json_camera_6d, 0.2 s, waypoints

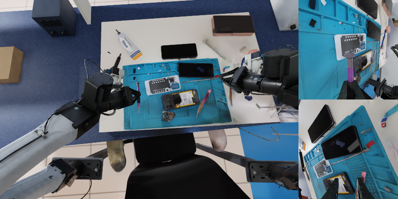R 299 -83 545, -42 -25 87, 77 42 49, 30. L -48 -20 538, 66 -22 72, 69 -22 -69, 11. Camera 608, -1 -22 -98
{"right": {"position": [0.299, -0.083, 0.545], "rotation": [0.491, -0.871, -0.019, 0.766, 0.421, 0.487], "gripper": 0.030}, "left": {"position": [-0.048, -0.020, 0.538], "rotation": [-0.305, -0.952, -0.005, 0.688, -0.217, -0.693], "gripper": 0.011}}

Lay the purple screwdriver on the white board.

{"right": {"position": [0.334, -0.096, 0.564], "rotation": [0.517, -0.846, -0.132, 0.839, 0.469, 0.276], "gripper": 0.030}, "left": {"position": [-0.083, -0.019, 0.534], "rotation": [-0.267, -0.952, -0.153, 0.831, -0.147, -0.536], "gripper": 0.000}}
